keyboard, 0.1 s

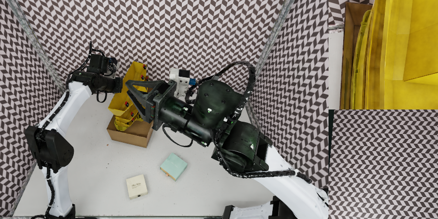R -70 285 297, -84 -9 54, -8 100 4, 24. L -207 608 649, 29 72 63, 96 -17 -24, 3. Camera 870, 0 77 64, 100 0 0

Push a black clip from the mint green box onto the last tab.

R> x1 L> s1 x3
